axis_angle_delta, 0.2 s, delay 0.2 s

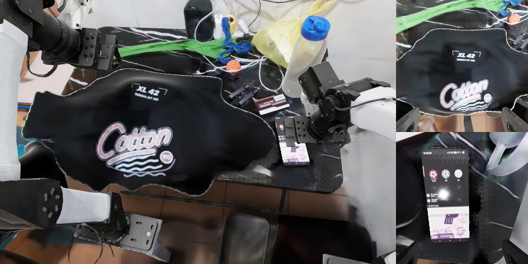R 300 -137 80, 21 5 -98, 22 -98 -1, 95. L 274 340 324, 48 0 -88, 0 -100 0, 95. Camera -81 10 727, 47 18 -86, 21 -97 -9

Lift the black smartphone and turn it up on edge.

right position: 0.2 1.3 -1.7; rotation: -0.56 0.72 0.41 1.3
